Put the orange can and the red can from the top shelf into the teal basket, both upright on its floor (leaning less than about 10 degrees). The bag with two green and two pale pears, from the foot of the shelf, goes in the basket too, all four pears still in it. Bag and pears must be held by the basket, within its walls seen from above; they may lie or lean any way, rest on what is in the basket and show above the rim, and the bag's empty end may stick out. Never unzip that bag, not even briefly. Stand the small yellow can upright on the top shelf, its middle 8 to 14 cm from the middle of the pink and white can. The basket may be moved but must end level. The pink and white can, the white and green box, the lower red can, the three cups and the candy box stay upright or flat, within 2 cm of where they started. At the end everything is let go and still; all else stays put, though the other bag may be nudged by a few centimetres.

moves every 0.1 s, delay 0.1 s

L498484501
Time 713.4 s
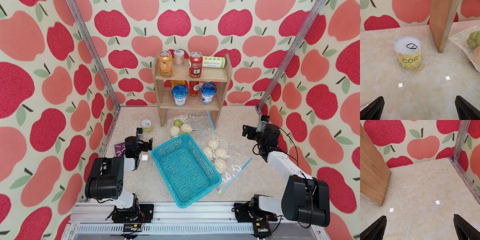C550 R602675389502541591598515491094 L441699383514545588599502484094

L496469503
L496443506
L496421511504500500500
L500418508505499499492
L505426502503499499492
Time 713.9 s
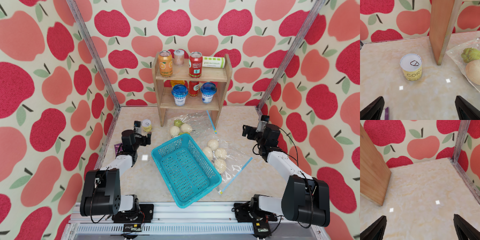C550 R602675389502541591598515491094 L440681386513541590599503484092

L515437498503498498495
L523438498505496498500
L529434498509495498500
L529429499513492497500
L527424499516490497500
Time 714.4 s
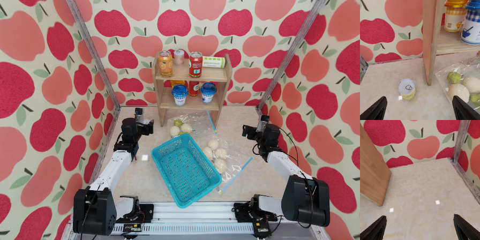C550 R602675389502541591598515491094 L450656387515533593599504483087

L525422500518489496500
L523419500519488496500
L522418500520488496500
L522419502520488496500
L523422503519488496500
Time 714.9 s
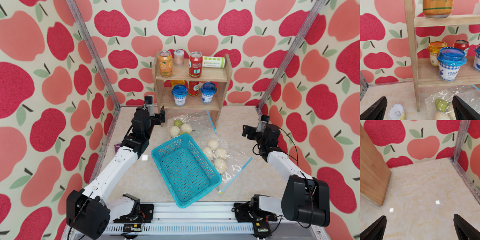C550 R602675389502541591598515491094 L467629387511512599599504489087

L523422506519488496500
L522419507520488496500
L514426520517489497500
L507435531514491498500
L499454535509493499500
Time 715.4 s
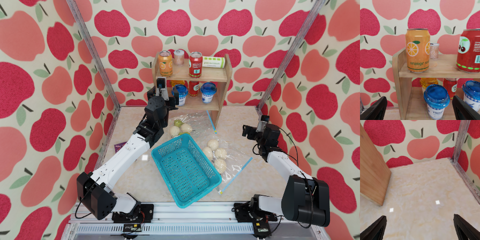C550 R602675389502541591598515491094 L481600394502490599600501498087

L493471532505495500500
L492484519503497500500
L494489508
L498491501
L498491500
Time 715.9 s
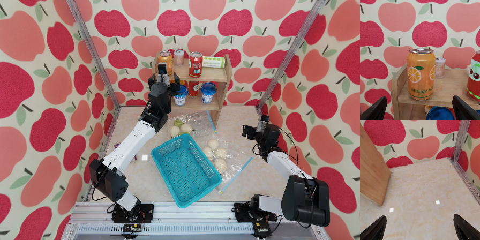C550 R602675389502541591598515491094 L480595403497486599600500503087

L498491500
L499493500
L499496501
hold
hold
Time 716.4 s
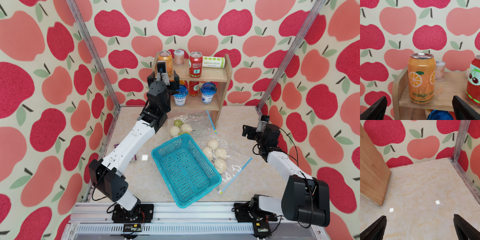C550 R602675389502541591598515491094 L480592402497485599600500503087

L501502501
hold
hold
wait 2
L503499514500496500500
L506499528499491500500
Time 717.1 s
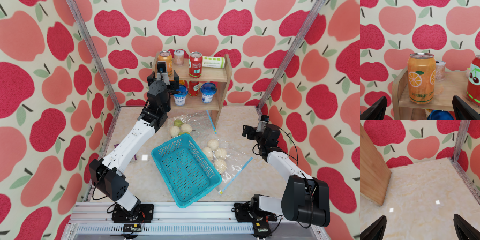C550 R602675389502541591598515491094 L480592403497485599600501503087

L504502543499490500500
L500509550498491501500
L493510546498494501500
L488506542498496500500
L490501531
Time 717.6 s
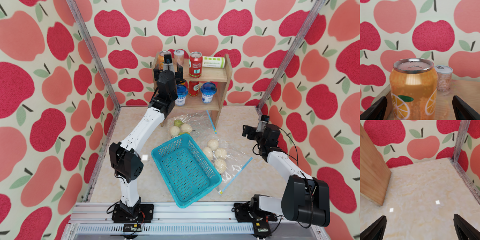C550 R602675389502541591598515491094 L481593421489485598599501511087

L495498525
L500501514499501499495
L502505508499501500495
L502507504
L501505502
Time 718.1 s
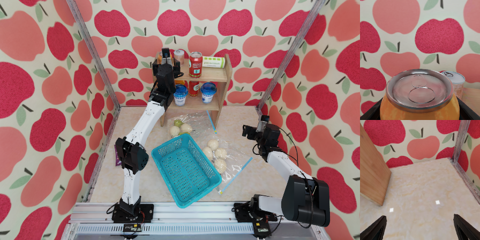C550 R602675389502541591598515491094 L479592429487485598599502513082

L501505502
L501505502
L501505502499500499494
L501505502499500499493
L501505502
L501505502
L501505502
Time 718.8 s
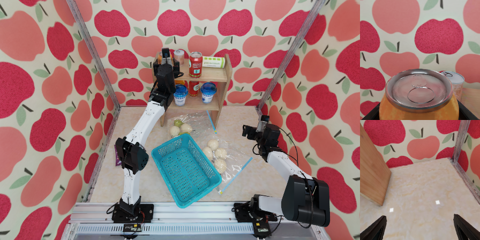C550 R602675389502541591598515491094 L479592429488485598599501513076

L500504502
L500504501499500500474
L500502501499500500474
L501501500499500501485
L500501500499500501484
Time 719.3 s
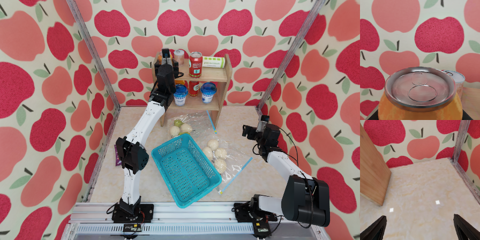C550 R602675389502541591598515491094 L479593429487485598599500513066

L501501500499500501484
L501488498504500501490
L501474495508500502490
L502461488512500502490
L502448480515500502490
R485492494495499505500 L504449455512501500490
R470485488491498510500 L504450431510500498490
R450471480485498518500 L507457410507502498490
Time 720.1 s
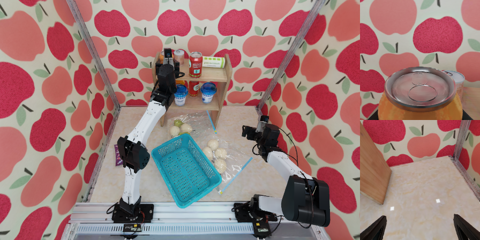C550 R600675388500544590598517492094 L480593428488484598599505513066

R440460474482499523500 L508463400505503499490
R436462467477500526500 L508479410506507503490
R437473461471500528500 L504492422509509507490
R438482457466501528500 L504503437512513511490
R438483457465500529500 L507504446516517512490
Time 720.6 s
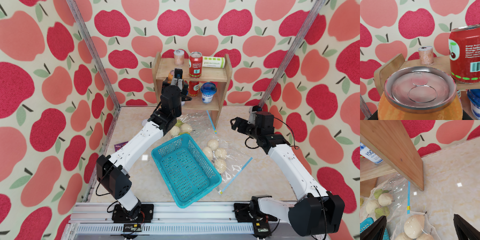C550 R573656381479556580591542495094 L491604399501495600598521500066

R435484457464500529500 L514499449519521512490
R435483457464499529500 L518493449521524512490
R434479457465499528500 L522487448522526511490
R434476458466499528500 L523484448523527510490
R435474459468499527500 L524484450523527509490
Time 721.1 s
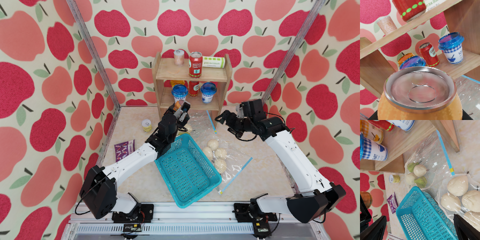C550 R542642367450569553570568478094 L499637383532509594580551468066

R437473461469499526500 L525488452523526510490
R449477467474500521500 L526488455522525509490
R461482474478500517500 L526488458522524508490
R479490483485501510500 L521475466522520503490
R490495491490501506500 L517464474521516499490
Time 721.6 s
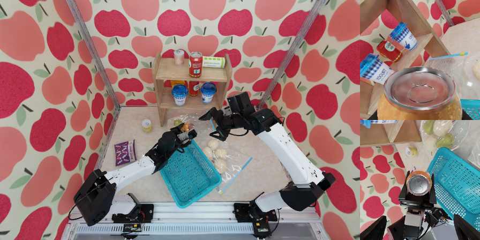C550 R522633356431565532552575459094 L508661368557523579549568445066

R496498495494501503500 L511447484521510493490
R498499496497500501500 L507438491521506489490
R498499497 L503436495520503486490
R499499497 L501437496519502486490
R499498498 L500439496518501486490
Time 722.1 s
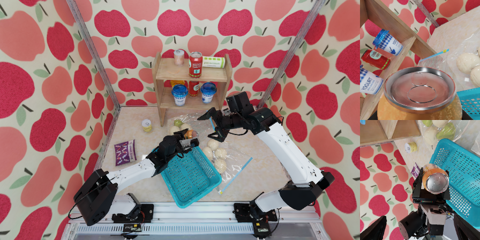C550 R521633355430565531550574455094 L510663365562524575541571443066

R499499499 L500439496517501486490
L500442497516501486490
L501452498513501488490
L502466500510500491490
L502478501507500494490
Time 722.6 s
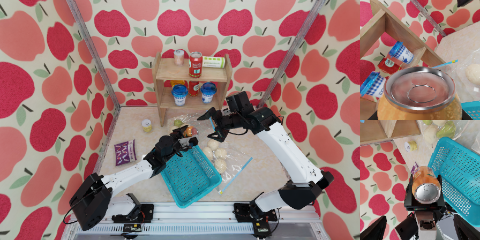C550 R521633355430565530550574455094 L510653364565511576546574450066

L502484502505500496490
L500488503503500497490
L500493502
L501496502
hold
